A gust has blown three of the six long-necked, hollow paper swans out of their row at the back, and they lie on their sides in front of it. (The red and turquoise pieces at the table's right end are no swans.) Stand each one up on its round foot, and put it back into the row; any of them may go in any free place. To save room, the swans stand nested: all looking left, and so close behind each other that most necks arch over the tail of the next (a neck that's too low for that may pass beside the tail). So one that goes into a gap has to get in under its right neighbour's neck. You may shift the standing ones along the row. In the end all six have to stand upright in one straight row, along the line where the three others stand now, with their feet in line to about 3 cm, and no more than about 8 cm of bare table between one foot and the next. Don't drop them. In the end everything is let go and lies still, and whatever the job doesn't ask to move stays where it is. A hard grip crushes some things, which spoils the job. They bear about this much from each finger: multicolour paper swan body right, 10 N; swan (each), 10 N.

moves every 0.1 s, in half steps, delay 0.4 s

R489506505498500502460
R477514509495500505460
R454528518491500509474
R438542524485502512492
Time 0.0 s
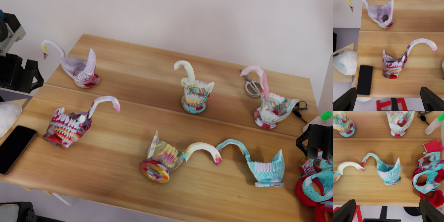C554 R598605306506589545599502483092 L425603339509587548599499484093

R448536521487504512500
R450536522487506512500
R445536525487508512500
R431542531488506514500
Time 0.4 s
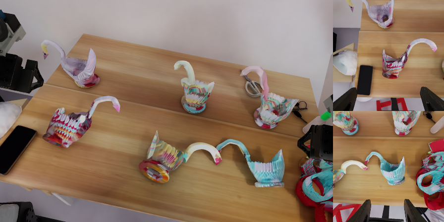C554 R593607308502591542599504485048 L425603339509587548599499484093

R453532524491508511500
R452532522489508511500
R443534525489506511500
R427542531488504514500
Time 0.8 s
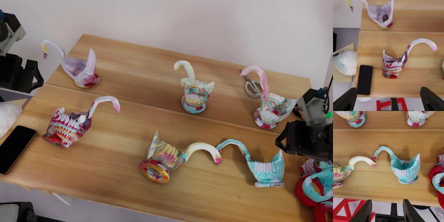C554 R583613311496594535599509486046 L425603339509587548599499484093

R448532523489504511500
R448532521490506513500
R437532526490504515500
R419540530488502518500
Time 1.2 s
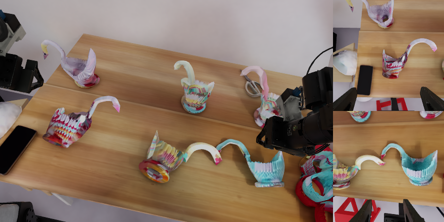C554 R575619315492596528598513484046 L425603339509587548599499484093

R438532522490502515500
R438528522490504515500
R433528524490504517500
R417536532488502520500
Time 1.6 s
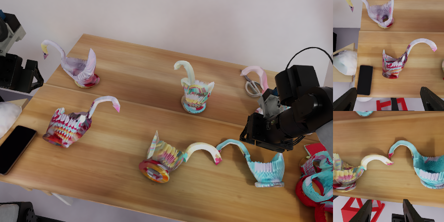C554 R568624318489597523597515482046 L425603339509587548599499484093

R437522526492502517500
R435516528494502517500
R428512535494502519500
R414520541493502521500
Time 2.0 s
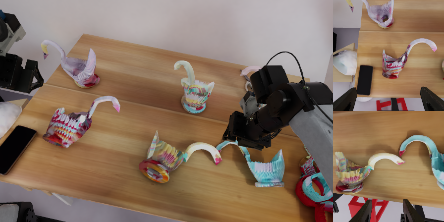C554 R559631321484597515596519480046 L425603339509587548599499484093

R433514530494502517500
R433512528494502517500
R426510535496502519500
R412520541493500521500
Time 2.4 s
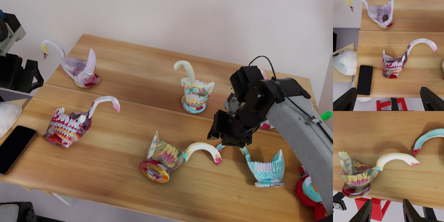C554 R548638324477597507595524478046 L425603339509587548599499484093

R431516529494500517500
R429516529492502519500
R424514534494502519500
R418518536493500521500
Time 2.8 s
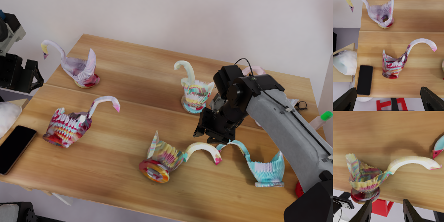C554 R539644328472596501593528476046 L425603339509587548599499484093

R417524530490500519500
R423520528490500519500
R431514527494502519500
R448502519498500514500
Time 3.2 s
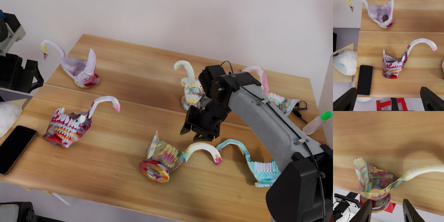C554 R530649332466594495591532473046 L425603339509587548599499484093

R454500516498500514500
R456498518499500512500
R456502516498500512500
R457504513497500510500
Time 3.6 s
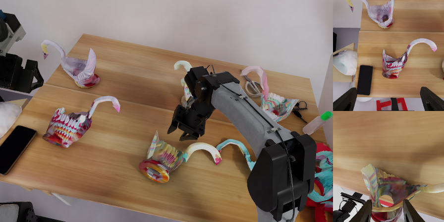C554 R521655335461591489589535471046 L425603339509587548599499484093

R463502511497500510500
R465500510499498510500
R465500510499498510500
R465500510499498510500
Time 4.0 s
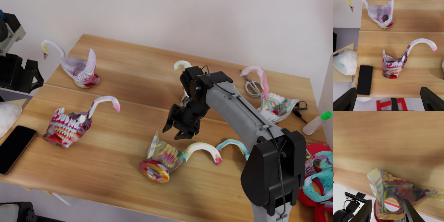C554 R518657337458590487588537470046 L425603339509587548599499484093

R467500508499498510500
R470496506499498508500
R475494507501500508500
R477492507503500508500
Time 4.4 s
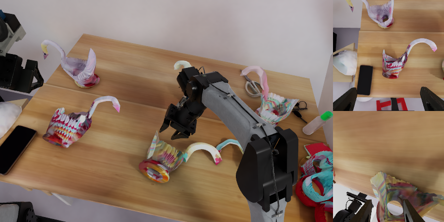C554 R515659338456589486587538469046 L425603339509587548599499484093

R478492505501498506500
R480492504501498506500
R480492504503498506500
R484494500
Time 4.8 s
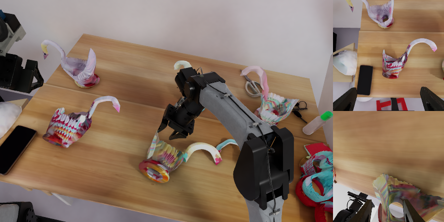C554 R514660338455588485587539468046 L425603339509587548599499484093

R490496501
R494496503
R499498504
R499500504
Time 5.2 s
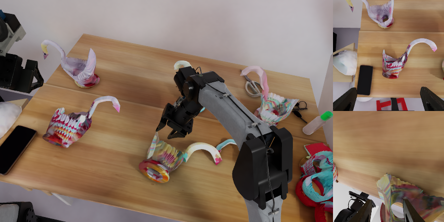C554 R512659338454588485586540469046 L425603339509587548599499484093

hold
hold
hold
hold
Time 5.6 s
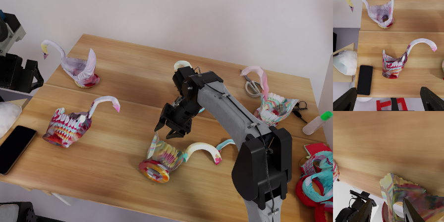C554 R511659338453587485586541469046 L425603339509587548599499484093

R496508500
R492518499
R487530496
R486538488
R493540479492500497500
R497544476489500495500
R499540478489502495500
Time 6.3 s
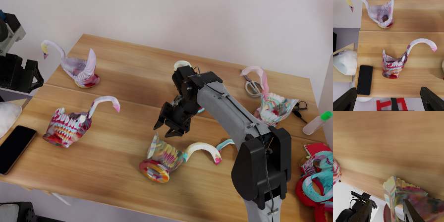C554 R510659340452587488585543470046 L425603339509587548599499484093

R500538480491502495500
R499536478491500495500
R500536480491500495500
R500538480491500495500
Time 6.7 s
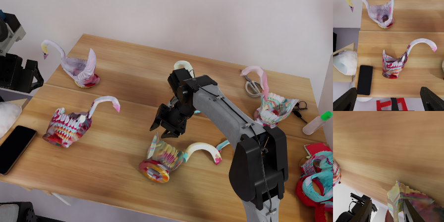C554 R507661340451587489585544471046 L425603339509587548599499484093

R503536479491500495500
R505532479491500495500
R508524481493500495500
R508522483493500495500
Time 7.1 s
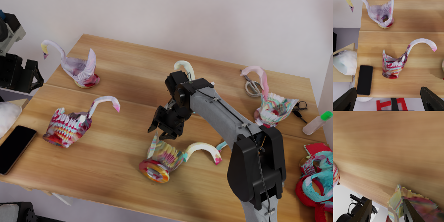C554 R506664340451587489585544471046 L425603339509587548599499484093

R510520481493500495500
R510520483493500495500
R506514487496500497500
R503506496
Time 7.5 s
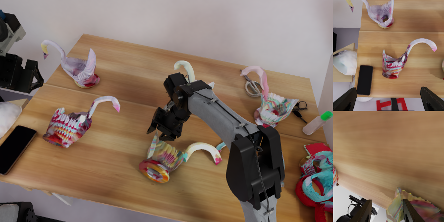C554 R505666340451587489585544471046 L425603339509587548599499484093

R503502496
R502500500
hold
R500496502
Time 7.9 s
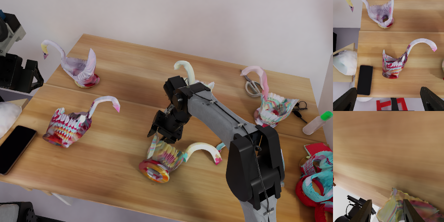C554 R506668338453587486586542469046 L425603339509587548599499484093

R500496502
R500496502
R500496502
R500496502
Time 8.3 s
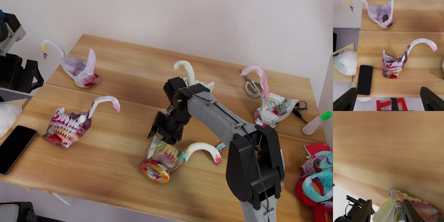C554 R506669337453587485586541469046 L425603339509587548599499484093

R500496502
hold
R500496502500500500469
R500496502500500500469
R500496502500500500485
R500496502
R500496502
R498496502
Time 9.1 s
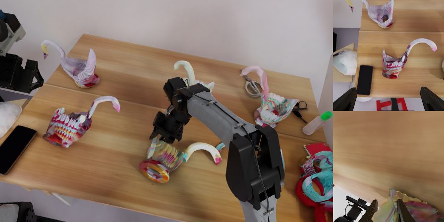C554 R506669337453587486586541469024 L425603339509587548599499484093

R498496502
R498496502
R498496502
hold
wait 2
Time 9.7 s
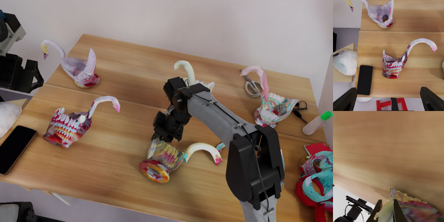C554 R506669337453587485586541469017 L425603339509587548599499484093

hold
hold
R500492498
R500482498
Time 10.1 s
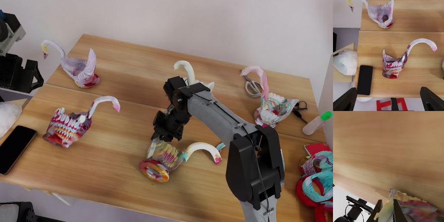C554 R506668338453587486586541469017 L425603339509587548599499484093

R500476500500502500500
R500472502498504500500
R502462500502502500500
R502454498506498499500
R501446492516490502500
R499430488527484505500
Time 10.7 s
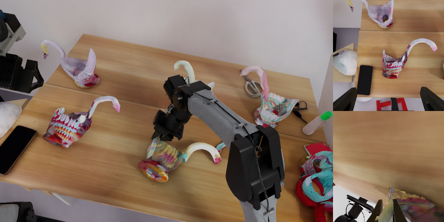C554 R506667337454587485586540469016 L425603339509587548599499484093

R497422478535476508500
R499422474541470509500
R500438470543466509500
R504454467543466509500
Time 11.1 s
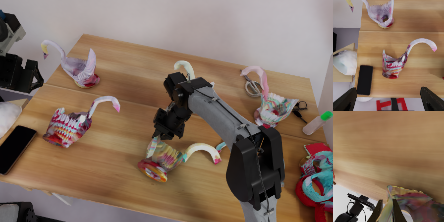C554 R507663336455588485587539470016 L425603339509587548599499484093

R506464465541466509500
R505466463539466507500
R504468463539466509500
R504470463541464509500
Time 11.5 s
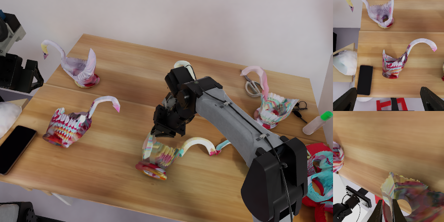C554 R505652334451587497587549490016 L425603339509587548599499484093

R504474463541464509500
R501476462540464511500
R501478460540464511500
R499480458538464513500
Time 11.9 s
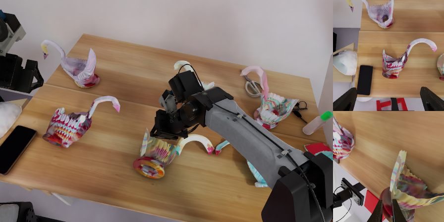C554 R504646330445584507583553515016 L425603339509587548599499484093

R499482458538462515500
R497486456538462515500
R498490454536462516500
R498492454536462516500
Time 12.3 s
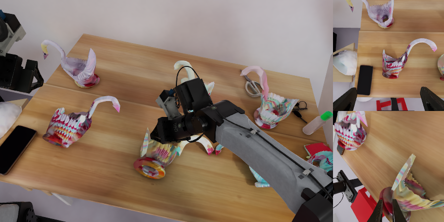C554 R504643328440579515577552536016 L425603339509587548599499484093

R498494454536462516500
R498496454536462516500
R501500456536462516500
R501502456536464518500
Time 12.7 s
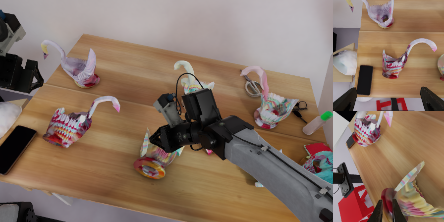C554 R503640323430569520564547561016 L425603339509587548599499484093

R503504455536464518500
R504506453536464518500
R505506455536462518500
R507508457534464518500
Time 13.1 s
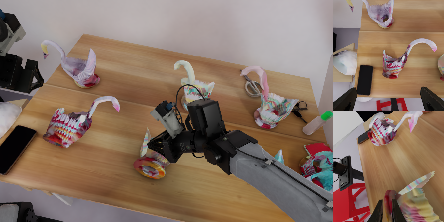C554 R502640319421558520548538579016 L425603339509587548599499484093

R509508457535464520500
R509512457535464520500
R511516456532464518500
R511522456530466516500
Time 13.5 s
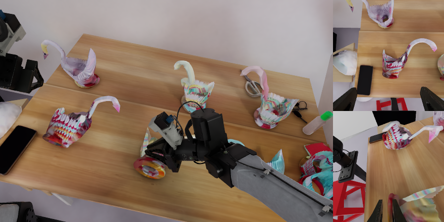C554 R500640315413547516531524592016 L425603339509587548599499484093

R511530458526468513500
R509536461522472511500
R510532470513480508500
R513530472509484507500
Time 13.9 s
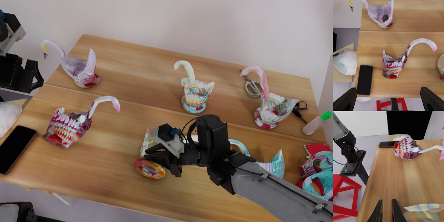C554 R499639311407535510513506599016 L425603339509587548599499484093

R515530474509484505500
R515532476507486505500
R513532478506488503500
R514530482500494502500
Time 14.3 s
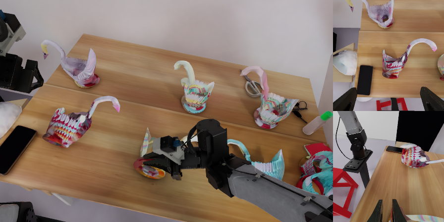C554 R498641308404528502500493600016 L425603339509587548599499484093

R514526486496500499500
R515524488494500499500
R515522488494500499500
R515522488494500499500
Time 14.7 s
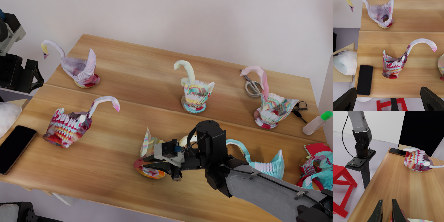C554 R498642306403525498495487599016 L425603339509587548599499484093

R515522488494500499500
R515522488494500499500
R511516493
R505508495
R502504498
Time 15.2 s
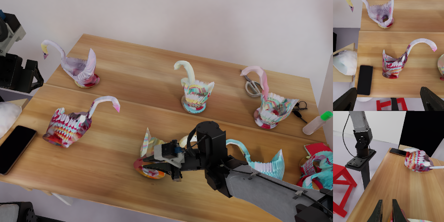C554 R499643306403525498494487599016 L425603339509587548599499484093

R502504498
hold
hold
hold
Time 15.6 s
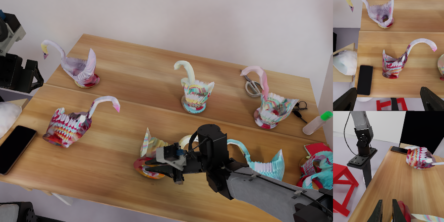C554 R500645305403525497495489599016 L425603339509587548599499484093

hold
R502500504496504499536
R507500505492508497536
R513500510483514496518
R518500516477522493500
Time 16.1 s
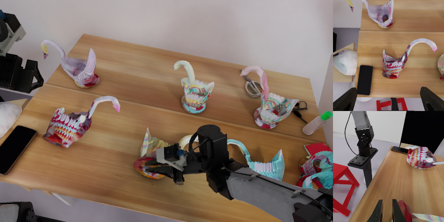C554 R500645305403525497494490599016 L425603339509587548599499484093

R525498523470530490500
R528494527466536488500
R528488531466538488500
R528490531464540488500
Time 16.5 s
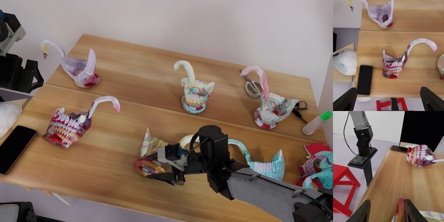C554 R501646305403526498496493600051 L425603339509587548599499484093

R528492531464540488500
R528492533464540488500
R528490533464540488500
R527484537469542490500
